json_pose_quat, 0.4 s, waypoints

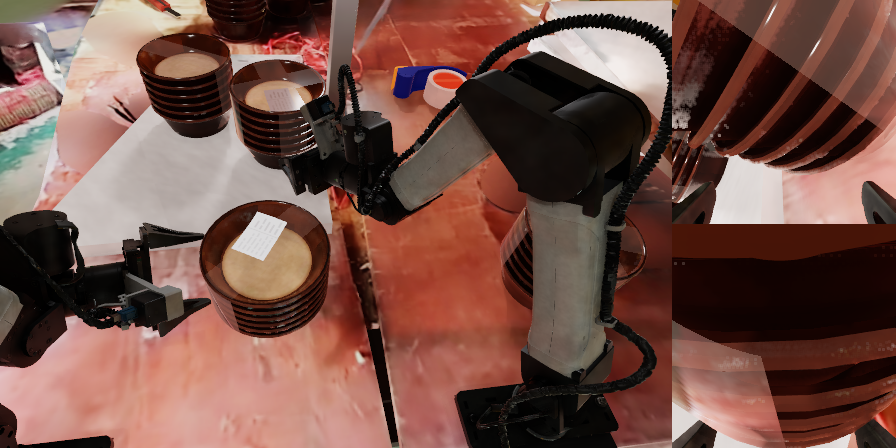R 453 -46 75, 78 52 -35, 54 -84 -4, 87. L 223 120 72, 29 -92 -26, -62 3 -78, 92. Camera -88 -3 554, 61 -13 -78, -13 -99 7
{"right": {"position": [0.453, -0.046, 0.075], "rotation": [0.174, -0.792, -0.222, -0.541], "gripper": 0.087}, "left": {"position": [0.223, 0.120, 0.072], "rotation": [0.097, 0.357, -0.710, 0.600], "gripper": 0.092}}

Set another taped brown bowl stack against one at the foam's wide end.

{"right": {"position": [0.510, -0.020, 0.099], "rotation": [0.211, -0.742, -0.280, -0.571], "gripper": 0.086}, "left": {"position": [0.223, 0.119, 0.073], "rotation": [0.101, 0.360, -0.708, 0.600]}}
